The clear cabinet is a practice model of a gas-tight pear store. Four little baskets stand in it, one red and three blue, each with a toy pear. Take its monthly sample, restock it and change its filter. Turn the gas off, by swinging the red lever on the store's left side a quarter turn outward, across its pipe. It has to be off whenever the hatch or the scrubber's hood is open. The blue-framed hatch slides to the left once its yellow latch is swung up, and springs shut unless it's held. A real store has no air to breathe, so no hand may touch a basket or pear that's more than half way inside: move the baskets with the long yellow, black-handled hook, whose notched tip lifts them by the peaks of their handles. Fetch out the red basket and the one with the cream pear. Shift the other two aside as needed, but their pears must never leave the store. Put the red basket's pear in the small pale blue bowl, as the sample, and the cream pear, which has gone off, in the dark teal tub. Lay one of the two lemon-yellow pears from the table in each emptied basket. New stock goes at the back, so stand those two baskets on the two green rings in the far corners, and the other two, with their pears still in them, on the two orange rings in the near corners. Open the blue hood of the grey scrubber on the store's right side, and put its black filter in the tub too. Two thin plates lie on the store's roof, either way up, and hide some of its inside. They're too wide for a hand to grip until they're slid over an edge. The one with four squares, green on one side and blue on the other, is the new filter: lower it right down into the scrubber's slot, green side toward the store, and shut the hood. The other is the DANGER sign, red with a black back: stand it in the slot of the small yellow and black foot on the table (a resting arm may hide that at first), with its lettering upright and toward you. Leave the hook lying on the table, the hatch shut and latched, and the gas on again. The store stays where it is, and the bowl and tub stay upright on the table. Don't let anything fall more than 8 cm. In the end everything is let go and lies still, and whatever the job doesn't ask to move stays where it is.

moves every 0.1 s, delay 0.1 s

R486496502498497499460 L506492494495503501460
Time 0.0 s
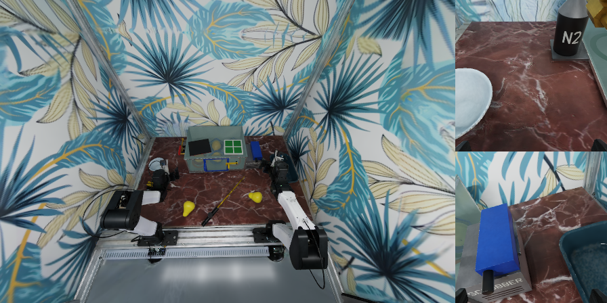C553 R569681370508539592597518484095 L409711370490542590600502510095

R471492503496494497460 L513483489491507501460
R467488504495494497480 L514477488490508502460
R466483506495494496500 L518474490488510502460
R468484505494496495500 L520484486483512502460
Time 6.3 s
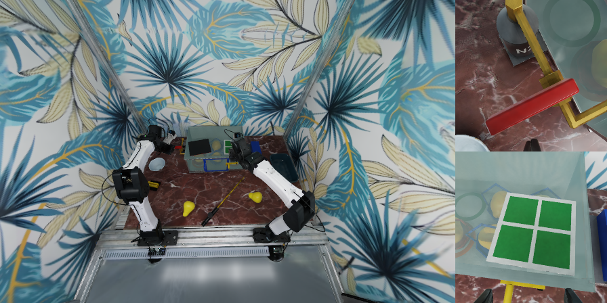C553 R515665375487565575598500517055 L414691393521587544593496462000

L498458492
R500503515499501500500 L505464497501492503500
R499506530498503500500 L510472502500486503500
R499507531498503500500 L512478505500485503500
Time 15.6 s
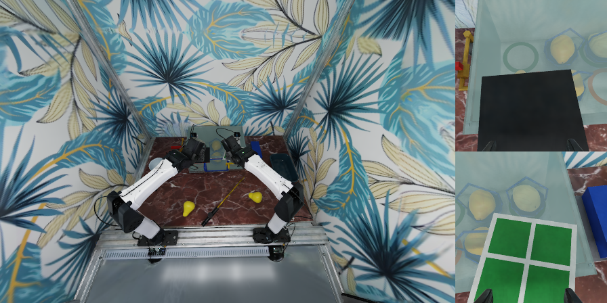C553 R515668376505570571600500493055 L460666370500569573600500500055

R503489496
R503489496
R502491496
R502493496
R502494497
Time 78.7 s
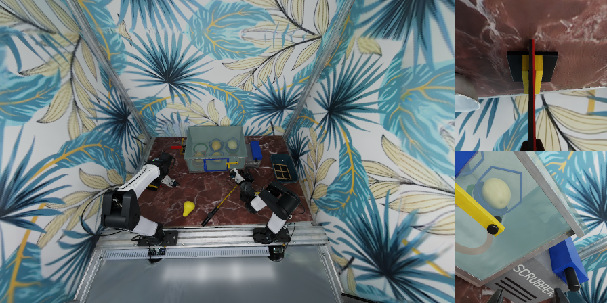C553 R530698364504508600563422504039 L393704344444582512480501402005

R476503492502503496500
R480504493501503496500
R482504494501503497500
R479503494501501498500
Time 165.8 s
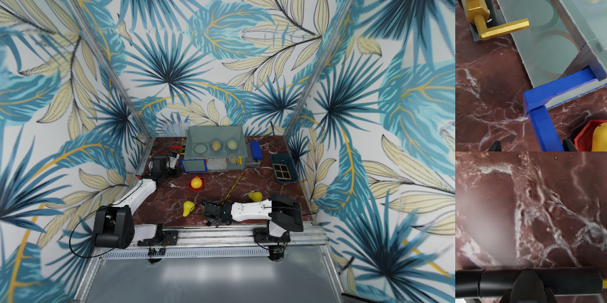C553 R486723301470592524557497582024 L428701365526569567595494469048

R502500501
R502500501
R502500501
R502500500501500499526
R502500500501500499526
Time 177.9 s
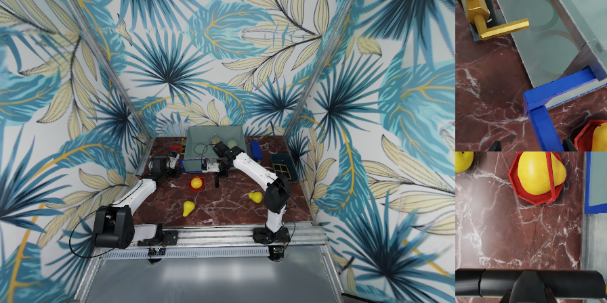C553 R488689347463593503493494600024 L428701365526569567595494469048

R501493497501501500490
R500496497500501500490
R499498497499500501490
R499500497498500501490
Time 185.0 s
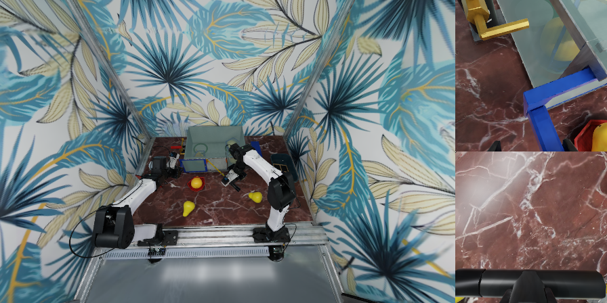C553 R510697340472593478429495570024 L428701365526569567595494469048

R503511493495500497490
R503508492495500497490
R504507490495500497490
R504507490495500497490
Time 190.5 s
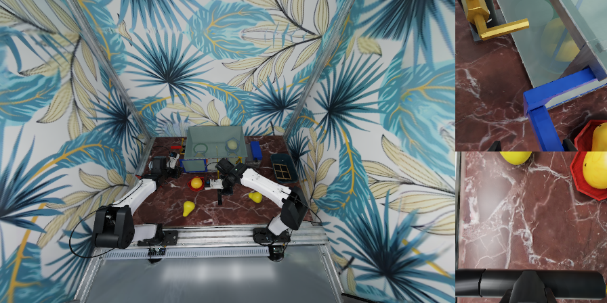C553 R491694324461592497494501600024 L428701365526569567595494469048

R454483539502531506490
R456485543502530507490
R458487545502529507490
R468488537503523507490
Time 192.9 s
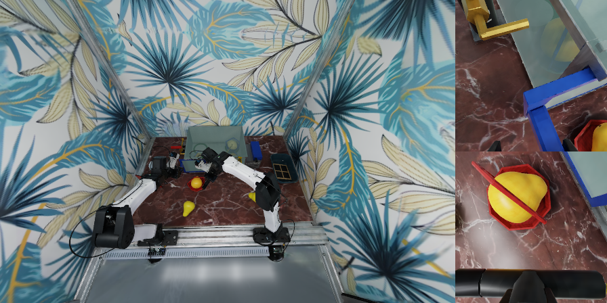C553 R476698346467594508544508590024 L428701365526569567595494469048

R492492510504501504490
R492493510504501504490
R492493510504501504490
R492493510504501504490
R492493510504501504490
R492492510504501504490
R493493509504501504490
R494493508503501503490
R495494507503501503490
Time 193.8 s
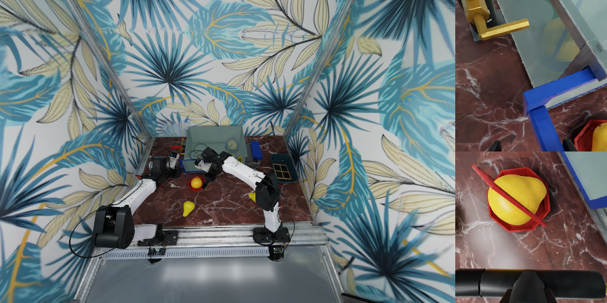C553 R476697347466594509544507590024 L428701365526569567595494469048

R495494507502501502490
R495494507502501502490
R495494506502501502490
R497496505
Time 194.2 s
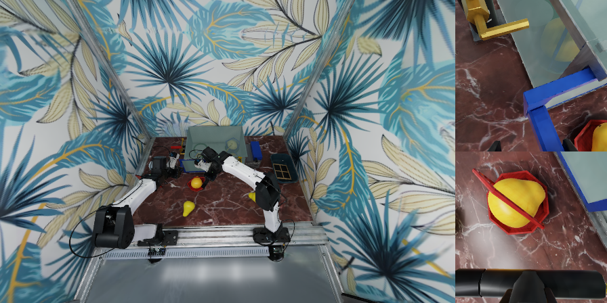C553 R475697347466593509544507590024 L428701365526569567595494469048

R497497504
R497497504
R497497504
R497497504
R497497504
R497497504
R498497504
R499498503
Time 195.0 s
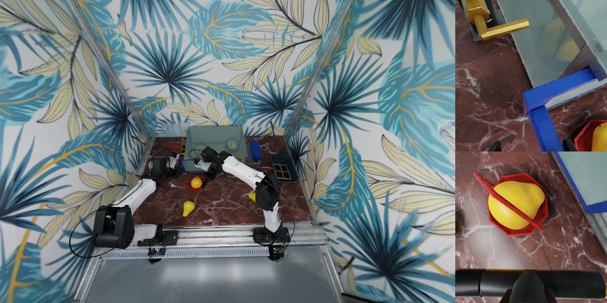C553 R475696348465593510544507590024 L428701365526569567595494469048

R499499503
R499500502
R499500502
hold
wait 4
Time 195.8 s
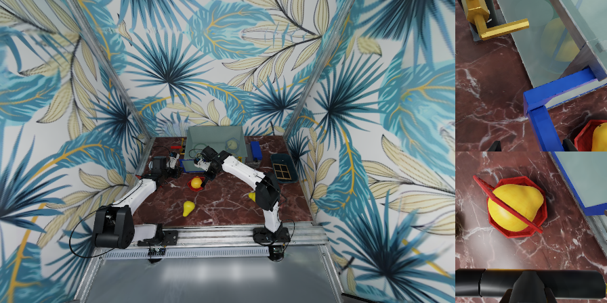C553 R474696348464593510544507589024 L428701365526569567595494469048

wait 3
R503498506501499500490
R505496511501498500490
R507495515
R508494515
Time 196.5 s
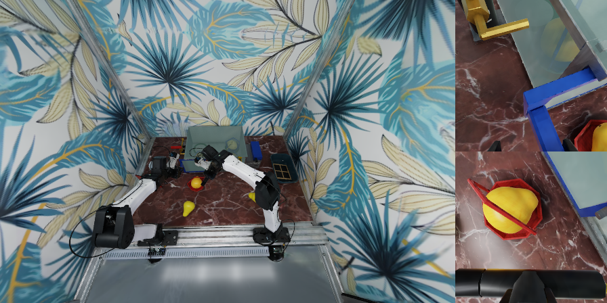C553 R475695351464593512545506589024 L428701365526569567595494469048

R509495510499496500490
R508495506498496499490
R507494503498496499490
R506493502498496500490
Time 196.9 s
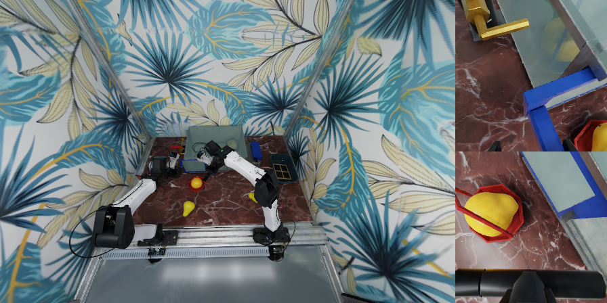C553 R477694358464592514546505589024 L428701365526569567595494469048

R507493501501497497490
R507493502504498495490
R503489497508498495490
R500485494511499497490
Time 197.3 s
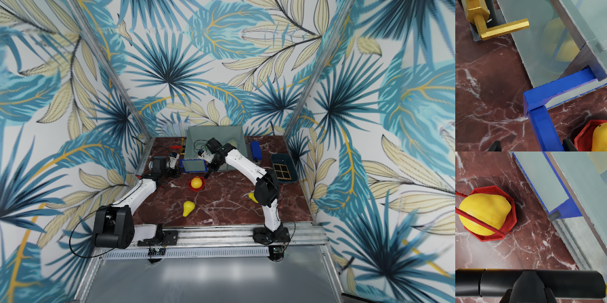C553 R479692360465592515546503588024 L428701365526569567595494469048

R500480492511500496490
R500472491511500497490
R502469496510501499490
R505469499509501500490
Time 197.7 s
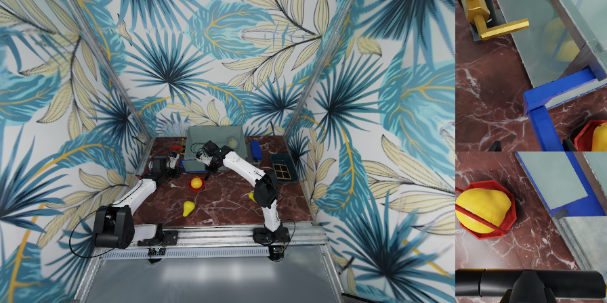C553 R478693357470593519546497589024 L428701365526569567595494469048

R505475500506500501490
R503480498505499501490
R502483497503499502490
R502486497502499502490
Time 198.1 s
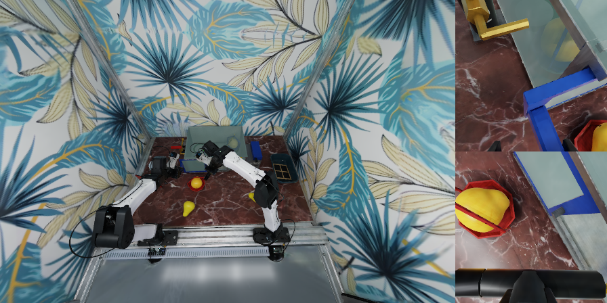C553 R478692357471593520546495589024 L428701365526569567595494469048

R501489496501498502490
R501490496
R501490496
R502490497
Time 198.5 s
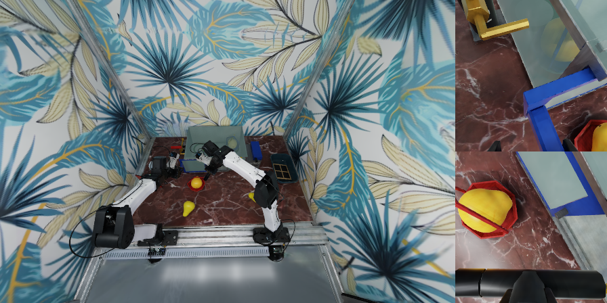C553 R478692357470593519546497589024 L428701365526569567595494469048

R502490497
R502490497
R502490497
R503490498
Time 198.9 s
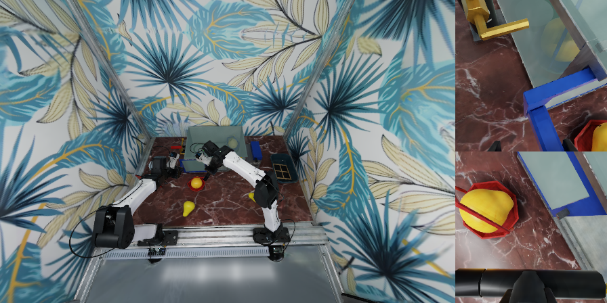C553 R478692357469593519546497589024 L428701365526569567595494469048

R503490498
R503490498
R503490498
R503490498
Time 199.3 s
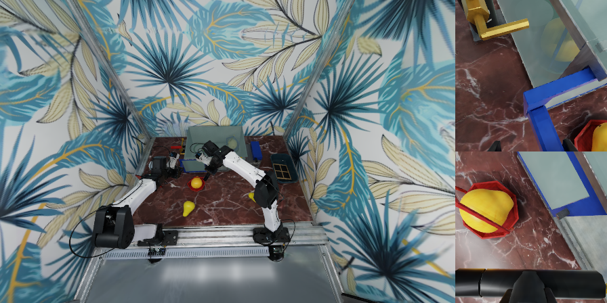C553 R478692357469593519546497589024 L428701365526569567595494469048

R503490498
R503490498
R503491498
R503492499
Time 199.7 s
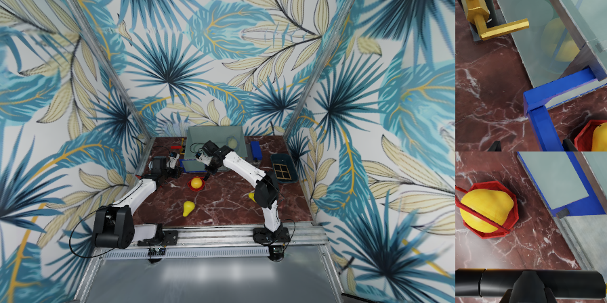C553 R478691357469593519546497589024 L428701365526569567595494469048

R502495499
R501498500
hold
hold
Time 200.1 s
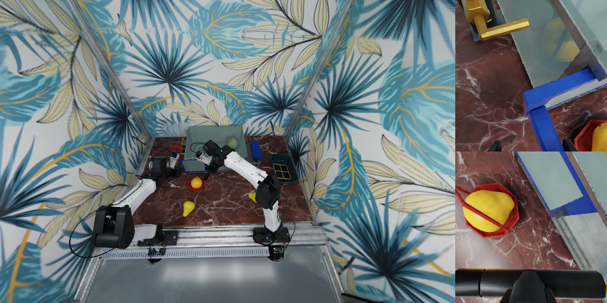C553 R478689356468593520545496589024 L428701365526569567595494469048

hold
R504498492501494499490
R508496485501489499490
R510496479501482500490
R508494477501478502490
R509496478500475502490
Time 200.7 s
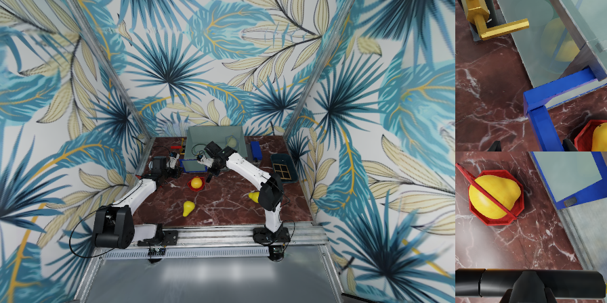C553 R481689352468593517536495593024 L428701365526569567595494469048

R510499478499473501490
R511501478499473501490
R513502477498473501490
R507501469500476503490
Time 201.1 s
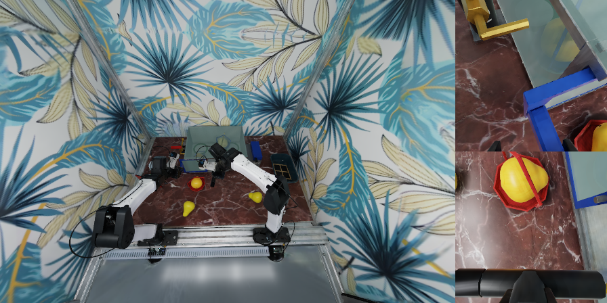C553 R485688346465593509512495599024 L428701365526569567595494469048

R501499463501479505490
R500499459502488504490
R497498461503495503490
R494498460503499504490
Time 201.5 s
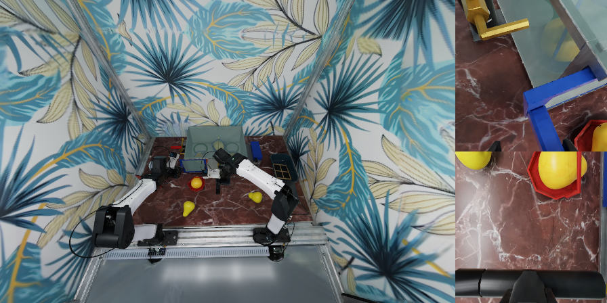C553 R490689335464593504495494600024 L428701365526569567595494469048

R495500462502502503490
R496501464501504503490
R495501465500504503490
R495501467500505503490
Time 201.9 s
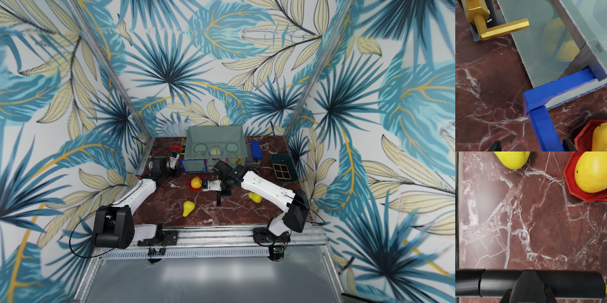C553 R492689320464593504492493599024 L428701365526569567595494469048

R495501468499505503490
R495502471499505503490
R494502475499504503490
R494502485499504502490
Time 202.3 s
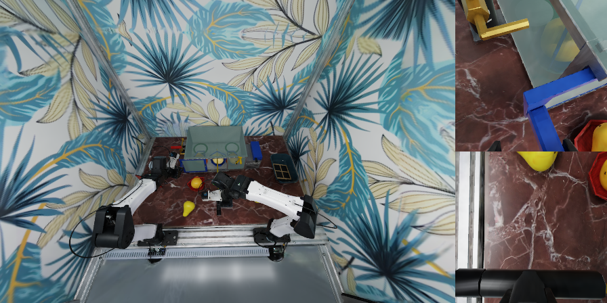C553 R492689308463593504493493600024 L428701365526569567595494469048

R493503488499504502490
R494504489500504502490
R495505487500503502490
R495503490500503502490
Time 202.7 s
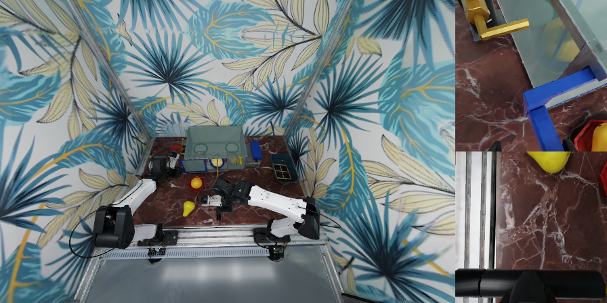C553 R492690303462592504494494600024 L428701365526569567595494469048

R494502493499503501490
R493503494498502501490
R494504493498501500490
R495505491497500499490
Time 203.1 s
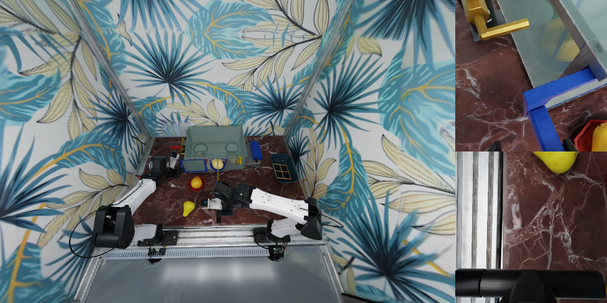C553 R493690300462592503494494600024 L428701365526569567595494469048

R495505490497500499490
R496506491496500499490
R497506493497501499490
R497506495497501499490
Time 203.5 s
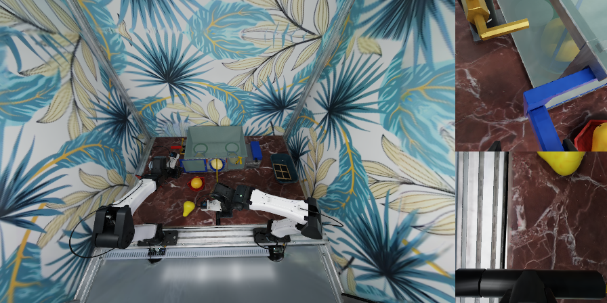C553 R492690298462592502493495600024 L428701365526569567595494469048

R498506496497501499490
R497505497
R497505497
R497505497
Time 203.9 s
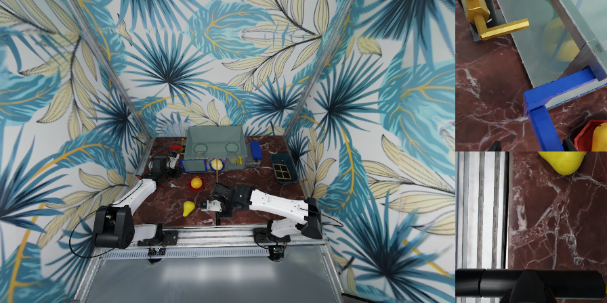C553 R492690298462592502494495600024 L428701365526569567595494469048

R497505497
R497505497
R498505497
R498505498
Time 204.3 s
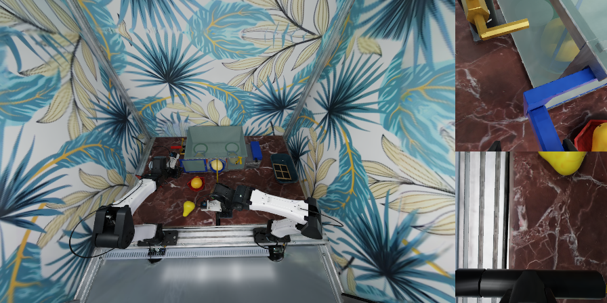C553 R492690297462592502494496600024 L428701365526569567595494469048

R498505498
R498505499
R498504499
R498504499
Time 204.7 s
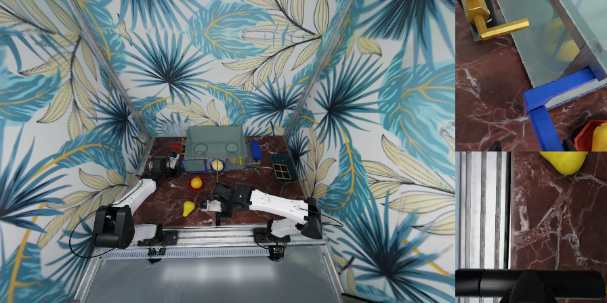C553 R492690297462592501495497600024 L428701365526569567595494469048

R498504499
R498504499
R498504500
R498504500
R498503500
R498502500
R498502500
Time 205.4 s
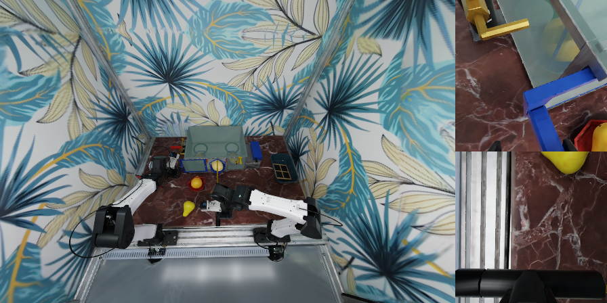C553 R492691297462593501495497600024 L428701365526569567595494469048

R498502500
R498502500
R498502500
hold
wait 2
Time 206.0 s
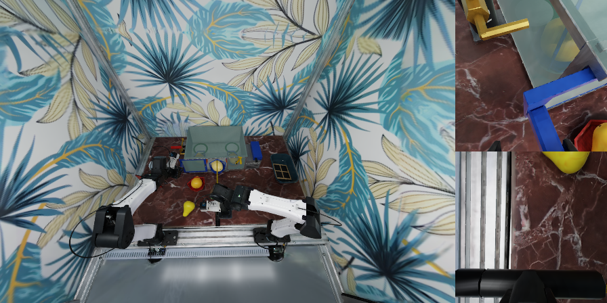C553 R492691297463593500494497600024 L428701365526569567595494469048

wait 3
R500500496
R501500492
R502500487
R502498486
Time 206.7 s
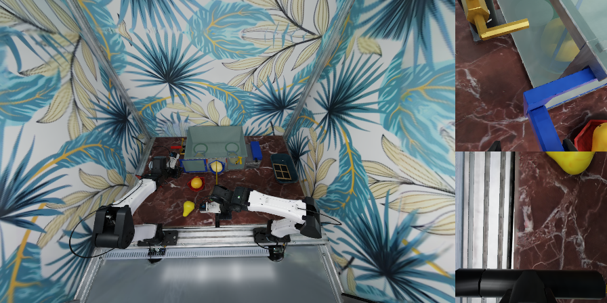C553 R491692295463593500493498600024 L428701365526569567595494469048

R503495483502502500490
R505493480502503501490
R508492477503504500490
R511493477503506500490
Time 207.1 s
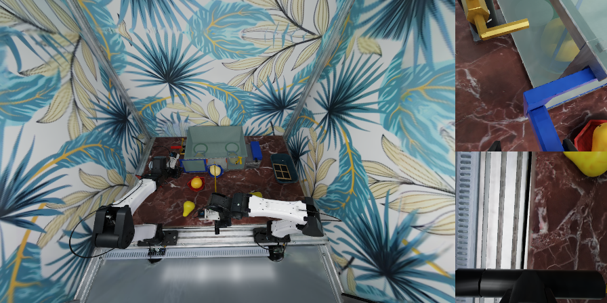C553 R491692287463593499491498600024 L428701365526569567595494469048

R511493476503507499490
R512495475503507499490
R515496479504510499490
R518497483504513499490
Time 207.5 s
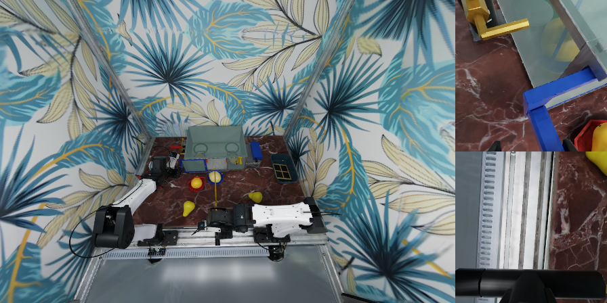C553 R492691276463593499491498600024 L428701365526569567595494469048

R522498492505516499490
R523498499505518499490
R525499505505519499490
R525499508506519499490
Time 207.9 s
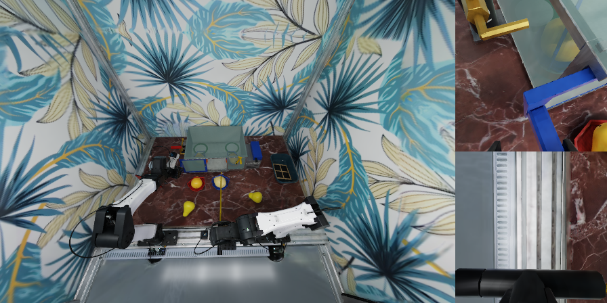C553 R496691268463593503500497600024 L428701365526569567595494469048

R525500509506518499490
R524500510506517499490
R520500512506514498490
R514501511505511499490
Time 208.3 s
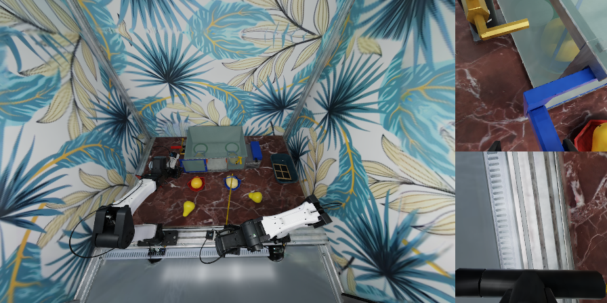C553 R502692267464593508514497599024 L428701365526569567595494469048

R509502510504507499490
R506504508503504500490
R504504506502503501490
R501503504501502502490
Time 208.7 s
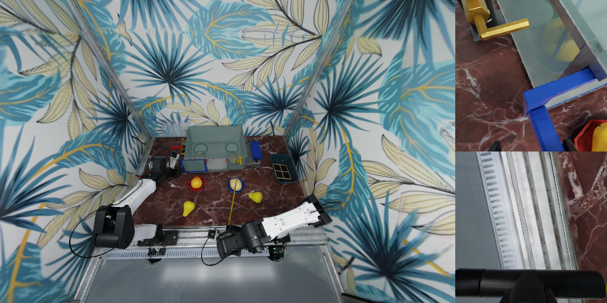C553 R503693266465593509519497598024 L428701365526569567595494469048

R501500504
R502498504
R503497505
R505498506
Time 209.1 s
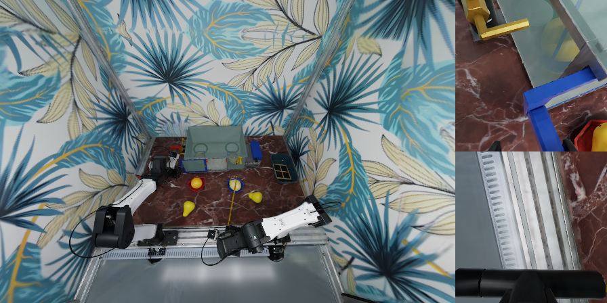C553 R502694266463593509519499598024 L428701365526569567595494469048

R505498506
R505498506
R505498506
R505498506
